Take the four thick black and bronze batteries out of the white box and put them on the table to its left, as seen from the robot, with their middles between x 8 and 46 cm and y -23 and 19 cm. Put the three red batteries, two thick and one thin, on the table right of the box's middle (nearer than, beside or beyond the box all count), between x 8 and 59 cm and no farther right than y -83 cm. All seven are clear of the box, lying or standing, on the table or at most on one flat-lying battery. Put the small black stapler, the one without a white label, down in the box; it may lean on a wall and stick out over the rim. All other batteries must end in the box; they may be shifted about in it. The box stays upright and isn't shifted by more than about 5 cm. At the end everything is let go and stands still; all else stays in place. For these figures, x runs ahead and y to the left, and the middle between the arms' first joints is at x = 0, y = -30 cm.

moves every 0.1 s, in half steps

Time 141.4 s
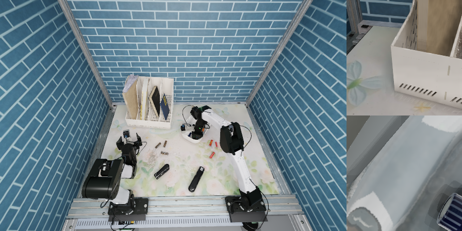C550 R539721377481595474507527596020 L433693372473519594596505527091

hold
hold
hold
R500500500500500500486
R500500500500500500486
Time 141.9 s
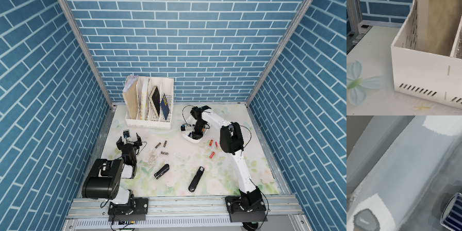C550 R539722376481595474507528596014 L433693372473519594596505527091

R500500502502500500493
R499500504502500500494
R499500504502500500494
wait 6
R506458513510500503490
R513418524517500506490
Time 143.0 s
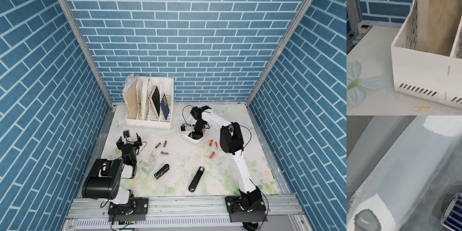C550 R539721376481595474506528596013 L433693372473519594596505527091

R518374533525498510490
R521330537532496515490
R520348531529498512490
R494360501529490510490
R463382473527482508490
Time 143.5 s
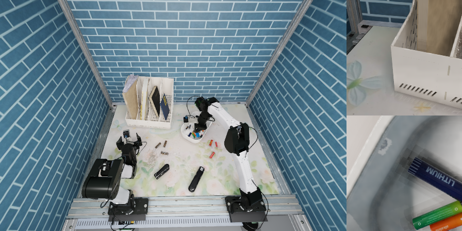C550 R540702382475596487503514599013 L433693372473519594596505527091

R440422453522476505490
R427448443518474503490
R427472445516478500490
R452480469516486500490
R455482475518490503490
